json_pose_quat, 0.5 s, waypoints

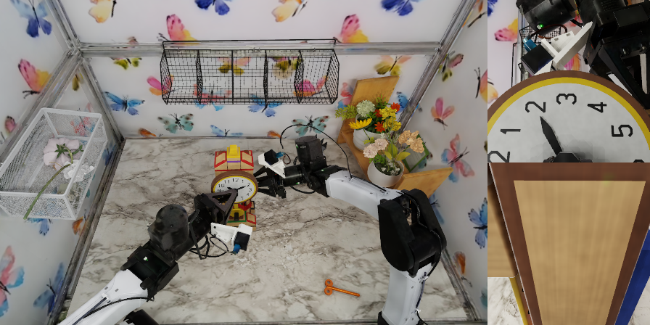R 374 35 195, -4 96 -26, 100 3 -1, 31. L 272 89 287, 75 -65 -8, -7 4 -100, 14. Camera -120 62 867, 65 0 -76, -1 -100 0
{"right": {"position": [0.374, 0.035, 0.195], "rotation": [0.440, -0.554, -0.569, -0.420], "gripper": 0.031}, "left": {"position": [0.272, 0.089, 0.287], "rotation": [0.277, -0.310, 0.666, -0.619], "gripper": 0.014}}

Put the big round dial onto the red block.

{"right": {"position": [0.376, 0.033, 0.195], "rotation": [0.439, -0.558, -0.565, -0.421], "gripper": 0.016}, "left": {"position": [0.264, 0.089, 0.304], "rotation": [0.280, -0.286, 0.649, -0.647], "gripper": 0.000}}
